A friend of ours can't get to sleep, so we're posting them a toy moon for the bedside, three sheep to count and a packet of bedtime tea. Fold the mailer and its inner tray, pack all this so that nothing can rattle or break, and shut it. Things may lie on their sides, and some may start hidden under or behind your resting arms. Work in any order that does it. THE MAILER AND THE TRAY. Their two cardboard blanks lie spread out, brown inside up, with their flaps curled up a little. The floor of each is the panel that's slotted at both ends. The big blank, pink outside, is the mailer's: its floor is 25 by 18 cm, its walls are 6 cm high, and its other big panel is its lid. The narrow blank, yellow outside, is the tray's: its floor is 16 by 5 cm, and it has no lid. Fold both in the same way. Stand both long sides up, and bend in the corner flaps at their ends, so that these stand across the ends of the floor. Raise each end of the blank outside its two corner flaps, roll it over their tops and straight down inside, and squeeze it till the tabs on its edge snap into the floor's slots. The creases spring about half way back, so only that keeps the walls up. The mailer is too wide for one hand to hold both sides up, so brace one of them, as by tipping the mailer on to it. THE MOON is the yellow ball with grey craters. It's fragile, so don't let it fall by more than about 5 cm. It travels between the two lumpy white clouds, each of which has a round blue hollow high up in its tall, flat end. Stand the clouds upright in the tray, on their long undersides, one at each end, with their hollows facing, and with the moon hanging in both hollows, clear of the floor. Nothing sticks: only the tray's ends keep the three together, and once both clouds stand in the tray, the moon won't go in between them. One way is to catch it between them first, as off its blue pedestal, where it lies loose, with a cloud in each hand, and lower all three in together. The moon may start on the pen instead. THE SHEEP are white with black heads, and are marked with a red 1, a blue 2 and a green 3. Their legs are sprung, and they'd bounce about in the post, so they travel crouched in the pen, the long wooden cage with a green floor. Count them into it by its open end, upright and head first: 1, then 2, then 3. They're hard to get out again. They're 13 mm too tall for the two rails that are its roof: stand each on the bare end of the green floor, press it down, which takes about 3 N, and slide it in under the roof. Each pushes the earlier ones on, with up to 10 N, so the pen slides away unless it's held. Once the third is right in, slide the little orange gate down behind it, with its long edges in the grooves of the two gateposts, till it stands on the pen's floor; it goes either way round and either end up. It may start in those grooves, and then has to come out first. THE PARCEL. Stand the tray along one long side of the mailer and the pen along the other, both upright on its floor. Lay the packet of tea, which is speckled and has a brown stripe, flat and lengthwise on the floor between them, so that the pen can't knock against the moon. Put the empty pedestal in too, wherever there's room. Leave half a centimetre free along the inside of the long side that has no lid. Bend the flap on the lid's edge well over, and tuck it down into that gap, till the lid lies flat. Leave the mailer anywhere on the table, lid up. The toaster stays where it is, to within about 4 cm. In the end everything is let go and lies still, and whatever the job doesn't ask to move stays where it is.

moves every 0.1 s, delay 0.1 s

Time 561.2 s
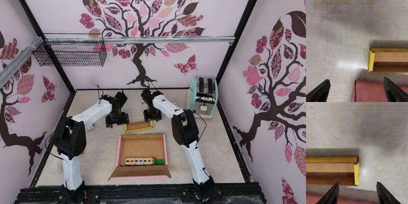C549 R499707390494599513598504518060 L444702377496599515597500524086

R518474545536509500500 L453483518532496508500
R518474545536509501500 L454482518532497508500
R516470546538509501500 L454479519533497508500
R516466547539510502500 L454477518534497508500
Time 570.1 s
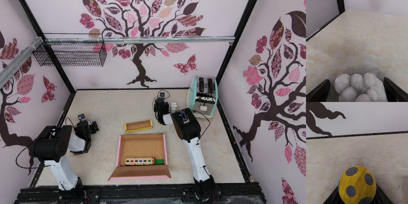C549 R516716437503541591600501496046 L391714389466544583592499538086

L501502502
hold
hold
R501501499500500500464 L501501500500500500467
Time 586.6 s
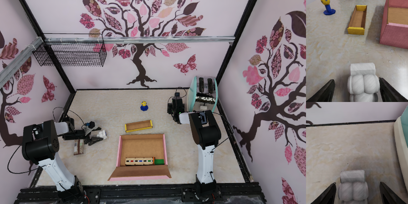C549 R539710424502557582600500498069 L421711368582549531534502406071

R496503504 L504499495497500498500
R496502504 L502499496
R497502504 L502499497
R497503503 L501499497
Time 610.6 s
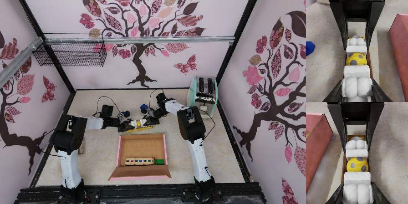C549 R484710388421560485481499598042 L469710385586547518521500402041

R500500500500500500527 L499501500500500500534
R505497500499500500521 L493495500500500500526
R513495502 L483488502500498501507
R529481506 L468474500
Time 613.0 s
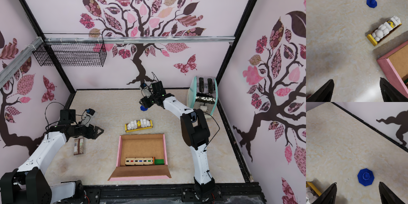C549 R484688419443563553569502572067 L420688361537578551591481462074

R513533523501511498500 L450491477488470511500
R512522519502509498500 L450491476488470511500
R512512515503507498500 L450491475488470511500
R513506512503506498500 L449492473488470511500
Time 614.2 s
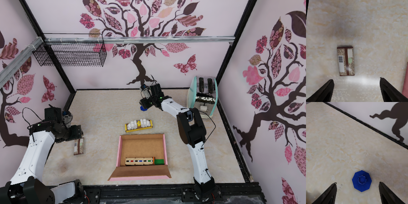C549 R484695422446563556573502568067 L395685350497592538597494523074

R512507507501505498500 L482514490497493506500
R511506507501504498500 L483514492498494506500
R511506507501504498500 L483513493498494506500
R511505507500504498500 L483511493499494505500
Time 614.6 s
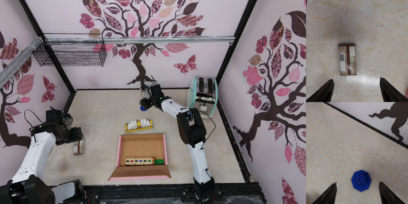C549 R484695423447563557574502568067 L395689349497593537597494523074

R511505507500504498500 L484510494499494505500
R511505507500504498500 L484511493499494505500
R510505507501504498500 L484509493499495506500
R510505507501504498500 L484506493499495506500
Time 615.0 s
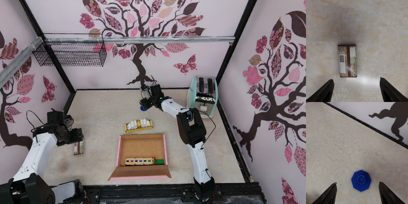C549 R485695423447563557574501568067 L394691349496593537597494524074

R508505505500503498500 L484503493499495506500
R507505505500503499500 L485502493499495505500
R507505504 L485503492498495505500
R507505504 L485503491498495505500
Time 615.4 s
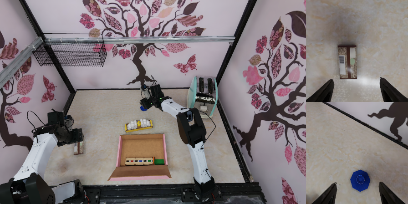C549 R485695423448563557574501567067 L394692350496593538597494524074

R507505504 L485503491498495505500
R507505504 L485502491498495506500
R507505504 L484502491498495506500
R507505504 L485502491498495505500
R507505504 L485502491498495505500
R506505504 L485502491498495505500
R505504503 L485502491498495506500
R505503503 L485502491498495506500
R503502502 L485502491498495505500
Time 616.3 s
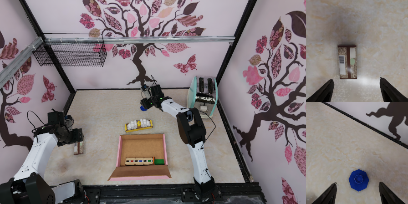C549 R486696424449563558575500566067 L394692350496593538597494524074

R503502502 L485502491498495505500
R503502502 L485502491498495505500
R503502501 L485502491498495505500
R503501501 L485502491498495506500
R502501501 L484502491498495506500
L485502491498495506500
L485502491498495505500
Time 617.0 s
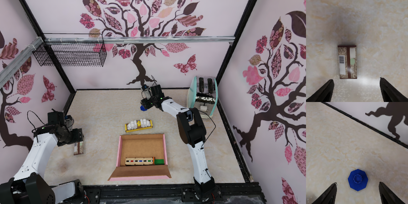C549 R486696424449563558576500566067 L394692350496593538597494524074

L485502491498495505500
L485502491498495505500
L485502491498495505500
L485502491498495505500
R499509503500500500493 L484510492498495506514
R497519504500500500493 L483518492498495506514
R495526506500500500495 L482525493498495505509
R495529505 L481526494498496505500
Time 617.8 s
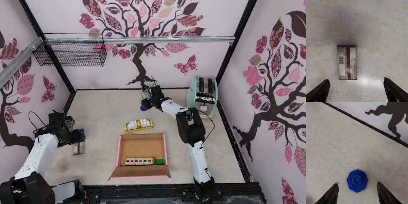C549 R486702425450564558576501565061 L394697349496593536597494525088

R494526505 L481524497500496506500
R493520505 L482521498501497506500
R493511504 L483514498501497506500
R493507503 L483512498501497506500
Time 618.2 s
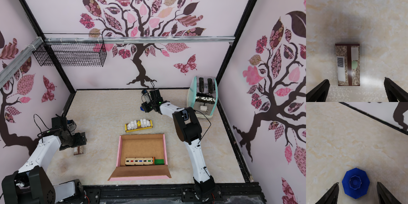C549 R485711426450565558576501565061 L393704350496593536597495525088

R493503503 L483511498500497506500
R493504503 L484513496500497505500
R493505503 L484512495499497505500
R492504503 L485509494499497505500
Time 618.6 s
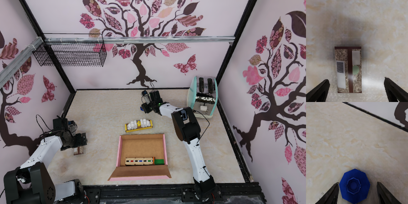C549 R485714427450565558576501565061 L392707351495593537597495525088

R492502504 L486506494499498505500
R491499505 L486505493499497505500
R491496506503499501500 L487505492499497505500
R492492506503499501500 L487504492499497504500
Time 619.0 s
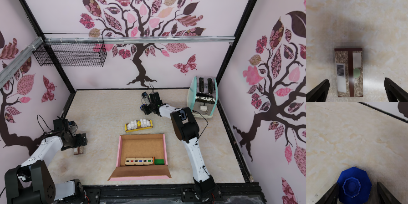C549 R485717428451565558577501564061 L392708351495593537597495524088

R492491504503499501500 L487504491498497504500
R493491503503499501500 L487503491498497504500
R493491503 L488503491498497504500
R493492502 L488502491498497504500
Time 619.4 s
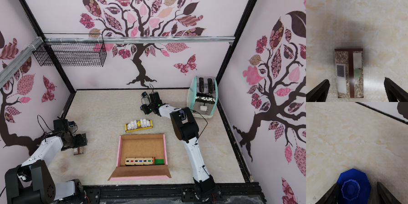C549 R485717428451565558577501564061 L392708351495593537597496524088

R493492502 L488502491498497504500
R493492502 L488502491498497504500
R493493502 L488502491498497504500
R493493502 L488502491498497504500
R493493502 L489502492499497504500
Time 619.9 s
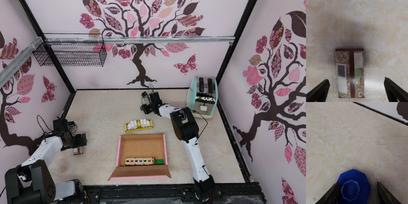C549 R485717428451565558577501564061 L391708351494593537597496525088

R493492502 L492501494499498504500
R493492502 L495499497500499503500
R494493501 L496497499
R494494501 L496497499
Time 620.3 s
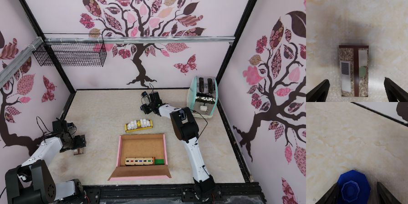C549 R485716429451564559577500564061 L390709349493593536597497526088

R494494500 L496497499
R494494500 L497497499
R494494500 L497497499
R494494500 L497497499
R494494500 L497497499
R494494501 L497498499
R496494501 L497498499
R498496501 L498499499
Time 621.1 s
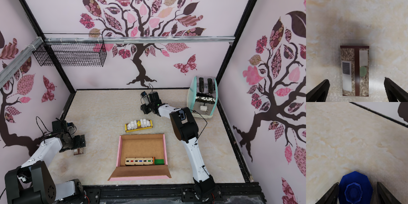C549 R483715428450564559576500565061 L389709349492593536597498526088

hold
hold
hold
R500499501500500500460 L498505500
R500499501500500500460 L499511501
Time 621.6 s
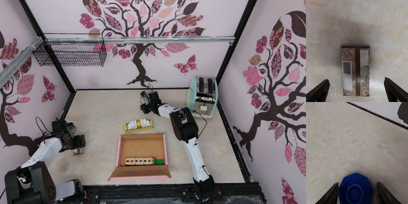C549 R483715428450563559576500565049 L389709349491593536597499526088

R500499501500500500461 L499516501
R500499500500500500480 L498516503
R501500500500500500488 L498513504
R501500500500500500488 L498510505
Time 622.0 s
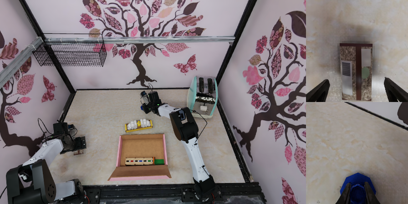C549 R483715429450563559576500565023 L389713348491593535596499527088

R501499500500500500488 L498509505
L499511504
L499511504
L499510503
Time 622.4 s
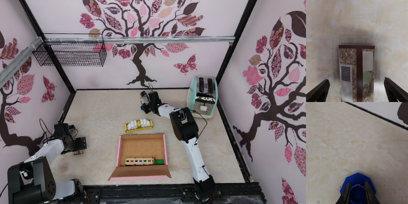C549 R483715429450563559576500565023 L389716349491593536596499527088

L499509503
L499506503
L499505502
L499504502
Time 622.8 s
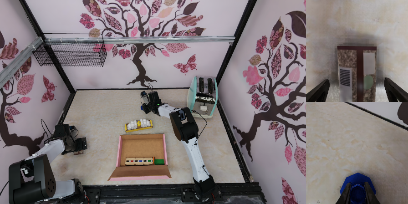C549 R483715429450563559576500565023 L388717350491593537596499527088

L500504501
L500504501
L501504500
L501504500
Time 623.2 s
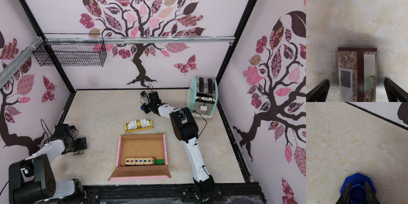C549 R483715429450563559576500565023 L388717350491593537596499527088

L501504500
L501504500
L501504500
L501503500
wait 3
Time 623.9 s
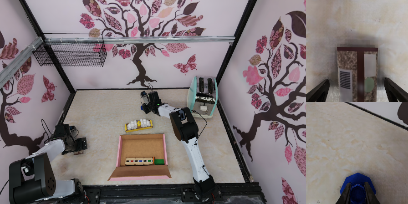C549 R483715429450563559576500565023 L388718350491593536596499527088

R502485497 L500500500500501500460
R504471494 L500500500500501500460
R506457491 L500500500500501500463
R505458492 L500500500500500500483
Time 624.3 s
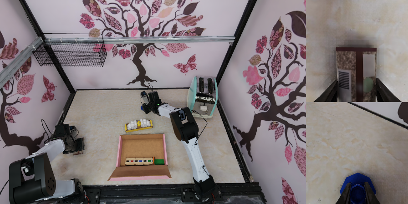C549 R484713427450565557576501565023 L388718350491593536597499526050

R504451492 L500500500500500500489
R505451490 L500500500500500500490
R507451487 L500500500500500500490
R504452479500496500490
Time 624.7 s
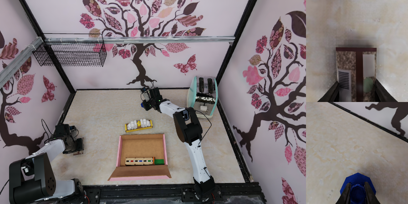C549 R485701425450565558576500565023 L388718350491593536597499526050

R500452471501492500490
R498463472501492500490
R494477464500489500490
R491489459500486500490
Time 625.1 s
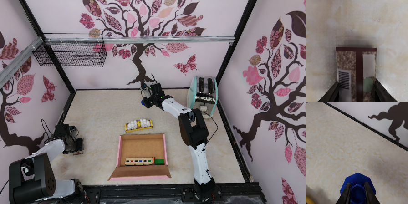C549 R486690417447564555572500570023 L388718350491593536597499526050

R486495451499484500490
R482491450501482501490
R480485451503482502490
R481482452504482503490
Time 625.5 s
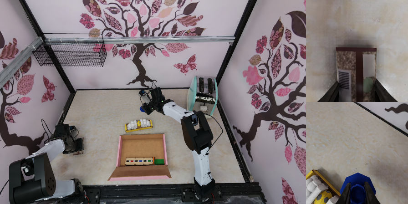C549 R482692402440567544560501580023 L388718350491593536597499526050

R486482468504486503490
R486483468504486503490
R485486465504485503490
R485489455503484502490
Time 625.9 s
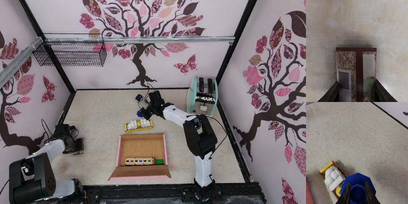C549 R480691394436566538551501586023 L388718350491593536597499526050

R485487465503486503490
R485485465503486504490
R486486463503486503490
R486490454502484502490
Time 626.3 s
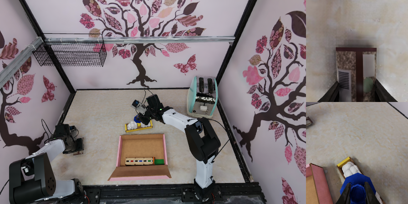C549 R476691383431566530540500592023 L388718350491593536597499526050

R487489464502487503490
R487489463501486503490
R489491461501486502490
R488493453501484502490
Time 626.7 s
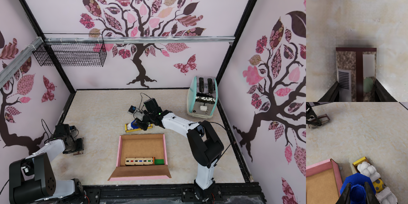C549 R471689371427565521527499596023 L388718350491593536597499526050

R490492461500487502490
R490492460500486502490
R490493459500485502490
R490495452499484501490
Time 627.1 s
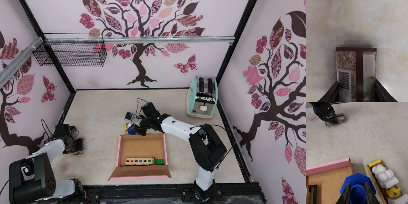C549 R468689360425565511514499599023 L388718350491593536597499526050

R488500450499483501490
R488505452499483501490
R492519466499488501490
R494530478500492502490
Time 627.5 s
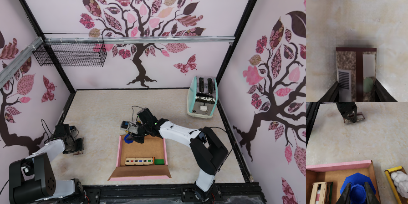C549 R465693347424566500500500600023 L388718350491593536597499526050

R495536489500496503490
R493538495500497503490
R493529498500498503490
R491522498501498503490
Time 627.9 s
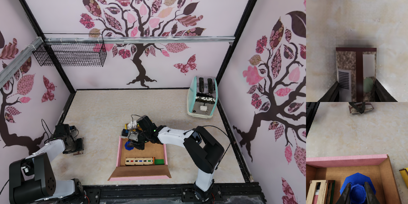C549 R465705346425566499499500600023 L388718350491593536597499526050

R490516498501498504490
R491515497501498503490
R493518496
R493516496
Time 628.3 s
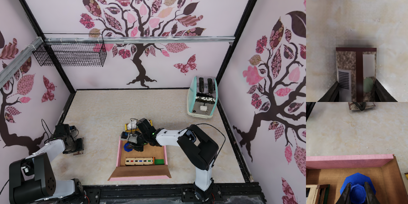C549 R462708346423564499497498600023 L388718350491593536597499526050

R493514497
R495511497
R496511497
R496511497
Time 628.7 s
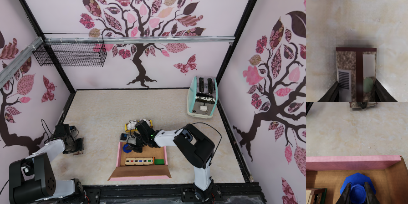C549 R461710346423563499497498600023 L388718350491593536597499526050

R495514497
R496514497
R497512497
R498508498
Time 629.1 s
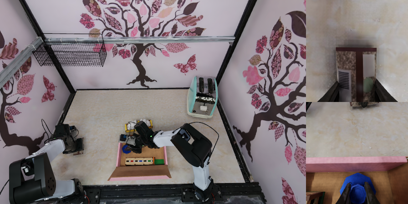C549 R460713345423563499497498600023 L388718350491593536597499526050

R499506498
R499506498
R500506498
R500506498
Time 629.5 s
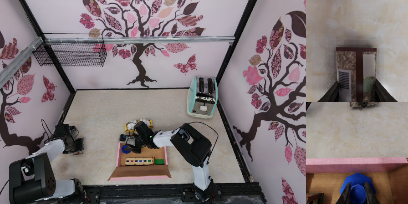C549 R459713345422563499497498600023 L388718350491593536597499526050

R500507497
R500506497
R500506497
R500506497
R500507497
R500507497
R500506498
R501506498
R501505498
R501505498
R501505498
R501505498
R501505498
R501505498
R501504498
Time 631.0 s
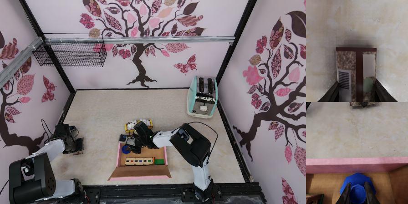C549 R459714345423563498497499600023 L388718350491593536597499526050

R500503499
hold
hold
hold
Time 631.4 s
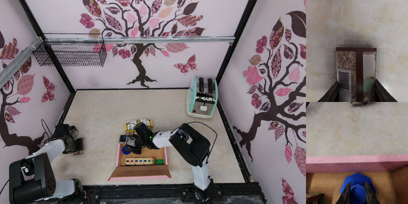C549 R459714345423564498497499600023 L388718350491593536597499526050

hold
hold
R500499500500500500517 L500485500
R500499500500500500517 L500470500
R500499500500500500513 L500456500
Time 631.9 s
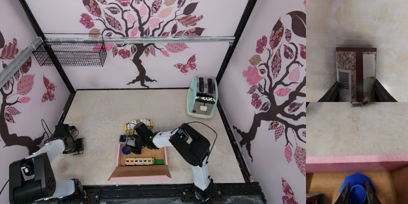C549 R459714345423564498497499600037 L389717349491593534597499526050

L499460503
R502489500 L501460501
R505480500 L503461496
R508465500 L506463496498504499490
